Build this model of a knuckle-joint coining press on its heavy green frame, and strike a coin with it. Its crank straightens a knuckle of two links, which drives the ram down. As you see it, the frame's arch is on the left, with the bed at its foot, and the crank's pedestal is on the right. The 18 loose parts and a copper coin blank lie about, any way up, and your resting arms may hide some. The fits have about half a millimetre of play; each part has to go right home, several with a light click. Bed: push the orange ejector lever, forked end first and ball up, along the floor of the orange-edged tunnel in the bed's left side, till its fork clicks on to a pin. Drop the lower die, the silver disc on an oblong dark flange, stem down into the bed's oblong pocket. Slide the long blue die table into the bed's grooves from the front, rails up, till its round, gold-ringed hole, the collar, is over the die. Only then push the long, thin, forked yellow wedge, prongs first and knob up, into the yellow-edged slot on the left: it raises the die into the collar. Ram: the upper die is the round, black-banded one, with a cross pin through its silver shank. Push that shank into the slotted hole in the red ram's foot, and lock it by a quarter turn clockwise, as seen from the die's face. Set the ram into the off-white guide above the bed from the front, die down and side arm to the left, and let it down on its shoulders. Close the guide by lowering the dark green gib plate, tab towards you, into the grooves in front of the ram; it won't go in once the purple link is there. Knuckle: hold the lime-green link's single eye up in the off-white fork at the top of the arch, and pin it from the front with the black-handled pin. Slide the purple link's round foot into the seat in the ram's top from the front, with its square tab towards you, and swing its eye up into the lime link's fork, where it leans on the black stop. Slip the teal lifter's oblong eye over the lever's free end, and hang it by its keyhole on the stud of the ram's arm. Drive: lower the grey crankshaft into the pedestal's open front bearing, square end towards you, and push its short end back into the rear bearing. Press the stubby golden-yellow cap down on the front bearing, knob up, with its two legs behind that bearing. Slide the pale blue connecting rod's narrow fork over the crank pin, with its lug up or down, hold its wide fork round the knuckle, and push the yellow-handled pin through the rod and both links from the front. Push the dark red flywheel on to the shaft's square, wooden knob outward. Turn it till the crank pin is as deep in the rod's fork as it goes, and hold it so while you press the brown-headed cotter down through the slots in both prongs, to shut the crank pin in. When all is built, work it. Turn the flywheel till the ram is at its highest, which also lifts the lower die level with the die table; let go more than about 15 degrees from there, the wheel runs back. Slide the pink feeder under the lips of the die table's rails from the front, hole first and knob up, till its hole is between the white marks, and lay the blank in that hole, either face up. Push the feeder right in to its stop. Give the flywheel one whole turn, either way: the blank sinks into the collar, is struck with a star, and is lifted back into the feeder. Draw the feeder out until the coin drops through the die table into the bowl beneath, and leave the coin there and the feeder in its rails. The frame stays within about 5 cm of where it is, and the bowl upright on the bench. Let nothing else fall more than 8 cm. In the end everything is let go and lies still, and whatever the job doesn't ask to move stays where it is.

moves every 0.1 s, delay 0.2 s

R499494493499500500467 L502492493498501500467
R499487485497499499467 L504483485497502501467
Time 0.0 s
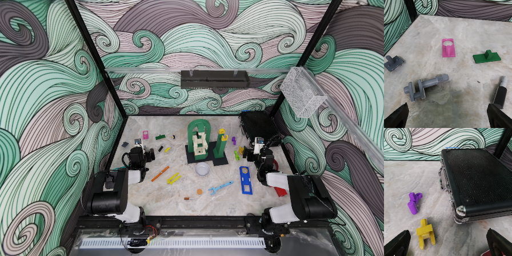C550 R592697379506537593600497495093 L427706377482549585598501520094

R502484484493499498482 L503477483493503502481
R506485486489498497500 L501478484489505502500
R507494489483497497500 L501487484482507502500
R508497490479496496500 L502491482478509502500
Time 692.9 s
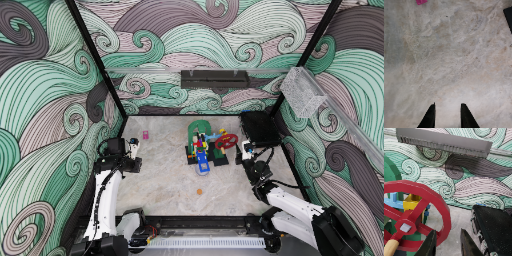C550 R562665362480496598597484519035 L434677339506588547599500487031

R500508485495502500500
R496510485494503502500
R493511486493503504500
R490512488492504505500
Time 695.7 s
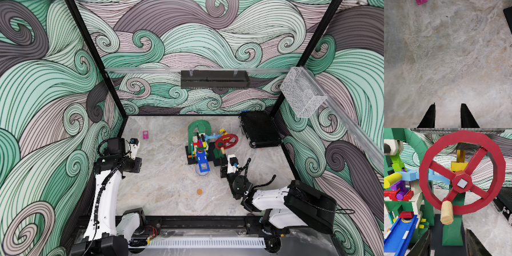C550 R545681353481502598598497519041 L434677339506588547599500487031

R498494504502500504500
R498494503501500504500
R498495503501500504500
R498495503501500503500
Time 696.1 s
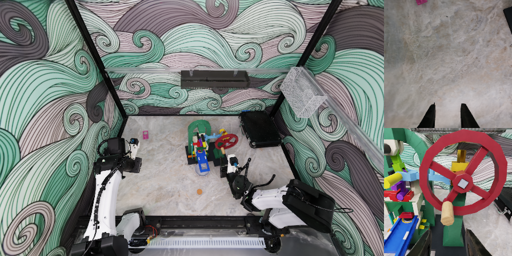C550 R545680353481501598598498519041 L434677339506588547599500487031

R499496502
R500498501
hold
hold
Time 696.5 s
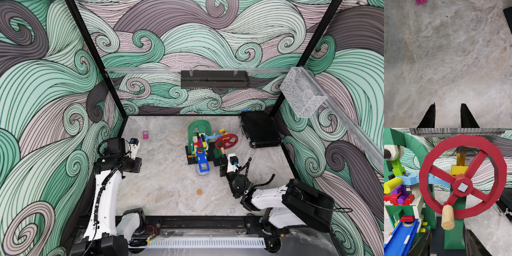C550 R544679354481499598598500519041 L434677339506588547599500487031

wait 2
R499500505
R498500510
R496499513
R495499512
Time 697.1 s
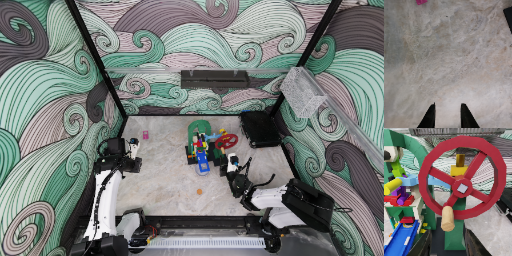C550 R545679355481499598598501519041 L434677339506588547599500487031

R496499508
R497500507
R497501507
R497500507
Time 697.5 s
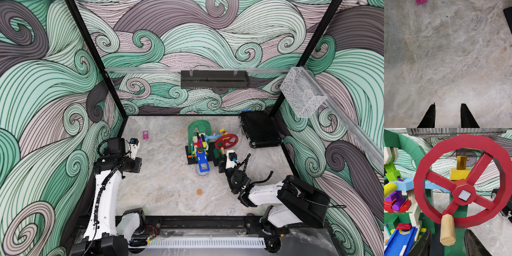C550 R544679359481499598598501519041 L434677339506588547599500487031

R497500506
R498500505
R498500504
R498501504
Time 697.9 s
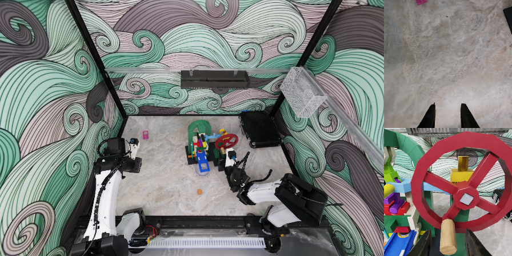C550 R543679361481499598598501519041 L434677339506588547599500487031

R498500502
R499501501
hold
hold
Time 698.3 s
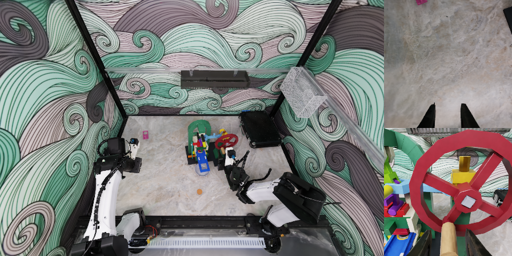C550 R543679362481499598598501519041 L434677339506588547599500487031

R500501500500500500460
R500501500500500500460
R500501500500500500480
R500501500500500500484
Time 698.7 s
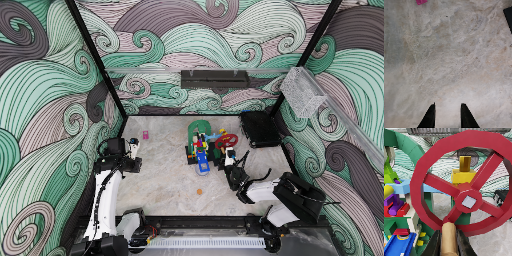C550 R543679362481499598598501519017 L434677339506588547599500487031

R500501500500500500484
R500501500500500500484
hold
hold
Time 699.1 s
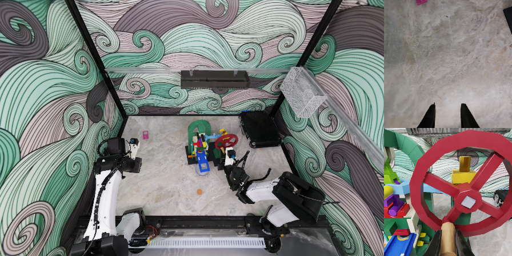C550 R543679362481499598598501519017 L434677339506588547599500487031

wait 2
R498501499500500500507
R496501498
R494499497
R494498498
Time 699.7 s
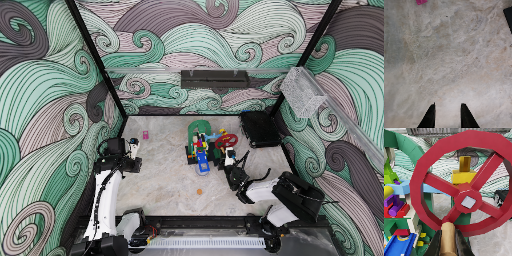C550 R543679362481499598598502519017 L434677339506588547599500487031

R491496498
R489494497
R488492497
R489490497
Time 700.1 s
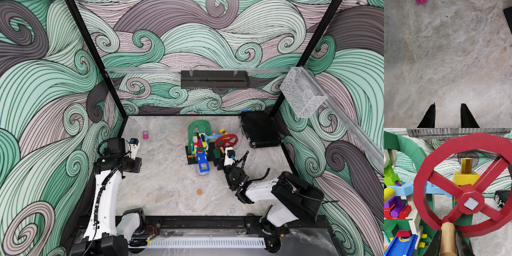C550 R541678362482498598598502519017 L434677339506588547599500487031

R489487497
R487484496
R488482497
R491481497
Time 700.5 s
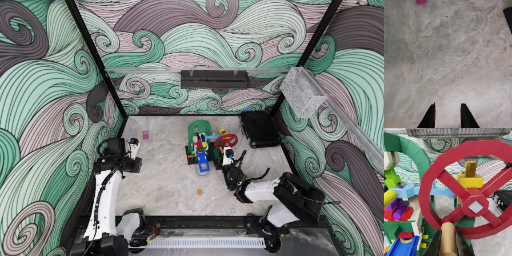C550 R539676362483499598598501517017 L434677339506588547599500487031

R494481498
R495480498
R498479499
R500478500
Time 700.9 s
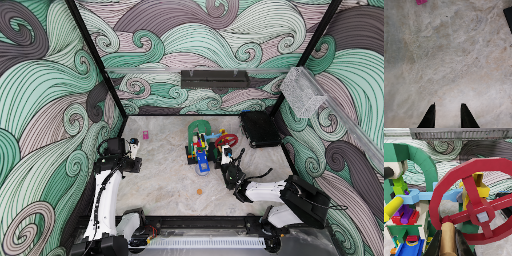C550 R538673361482500598598500518017 L434677339506588547599500487031

R502477500
R502478500
R504480500
R507482501
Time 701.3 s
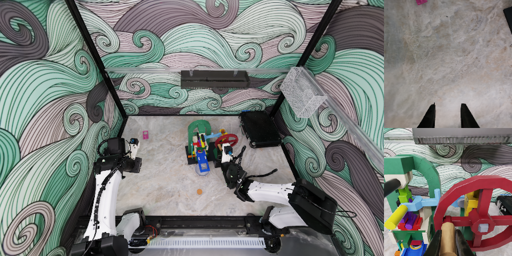C550 R537668361480499598598501520017 L434677339506588547599500487031

R509483501
R510483501
R512483502
R513484502
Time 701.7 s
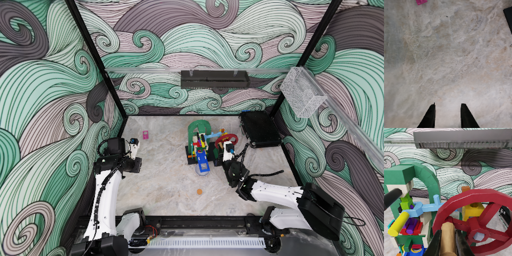C550 R538664361479499598598501521017 L434677339506588547599500487031

R514486503
R514489503
R513491503
R512493502
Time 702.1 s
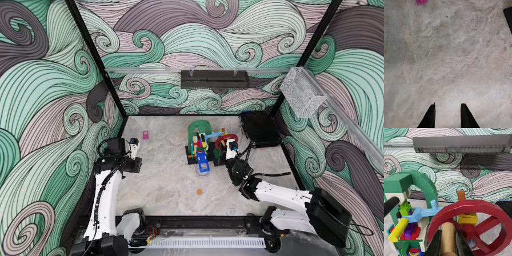C550 R541661361478499598598502522017 L434677339506588547599500487031

R513494503
R511496502499503499500
R510497502499503499500
R508498502499503499500
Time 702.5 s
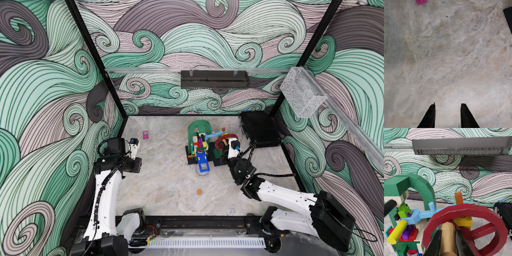C550 R543659362478498597597502522017 L434677339506588547599500487031

R508498502499503499500
R507498502499503499500
R507498502499503499500
R507498501500503499500
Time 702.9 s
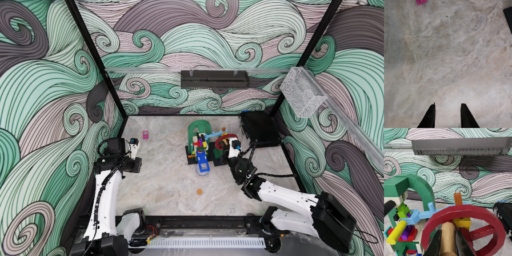C550 R543659362478499597597502522017 L434677339506588547599500487031

R506499501
R504500501
R503500500
R502500500
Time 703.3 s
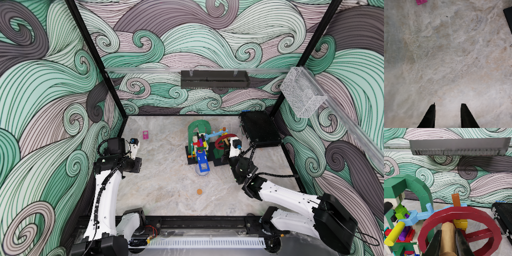C550 R544659362479499598598501521017 L434677339506588547599500487031

R502501500
R502500500
hold
hold
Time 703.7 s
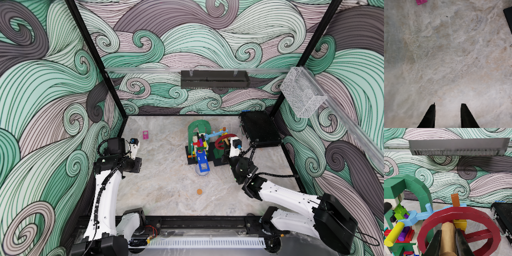C550 R544659362479499598598502521017 L434677339506588547599500487031

hold
hold
R502501500500500500509
R503500499
R505500500
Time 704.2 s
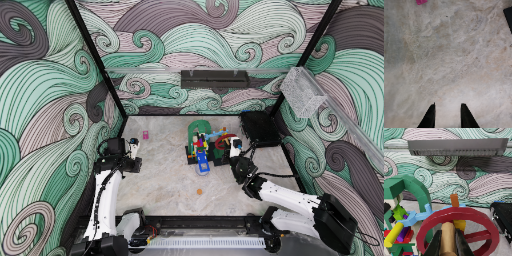C550 R545659362480499598598501520017 L434677339506588547599500487031

R507499500
R509500500
R509500500
R509502500
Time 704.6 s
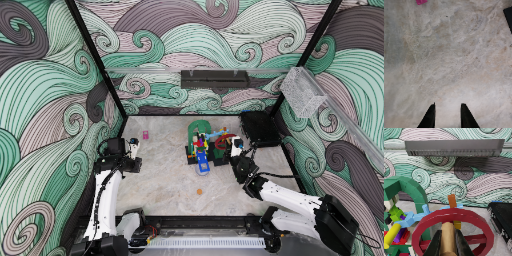C550 R547658363482499598598501518017 L434677339506588547599500487031

R509503500
R510504500
R510505500
R509506500
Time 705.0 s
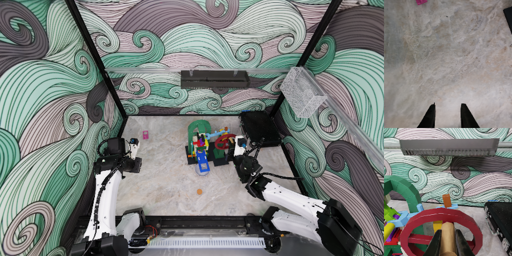C550 R551658364482500598598501518017 L434677339506588547599500487031

R508507500
R508508500
R509510500
R508511500
